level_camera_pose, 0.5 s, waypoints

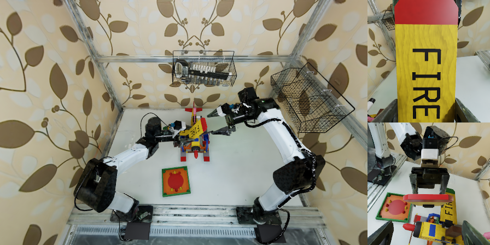R 112 518 420, -94 34 -6, -13 -21 97, 80. L 24 597 425, 98 10 15, 13 19 -97, 62. Camera 871, -2 77 64, 100 2 0
R528629355406534494487479597080 L506649356598510515513519403062

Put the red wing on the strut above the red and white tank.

R528629355406535494487479597081 L506647356598509515513521403020
